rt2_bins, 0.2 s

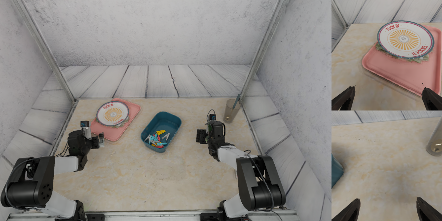R 394 -276 94, 79 -1 -61, -5 -100 -4, 82. L 390 326 89, 89 5 -45, 4 -100 -2, 93. Camera -153 -57 875, 67 0 -74, -1 -100 0

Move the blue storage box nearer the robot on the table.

0 130 169 140 147 160 120 103 128 128 128 128 128 128 0
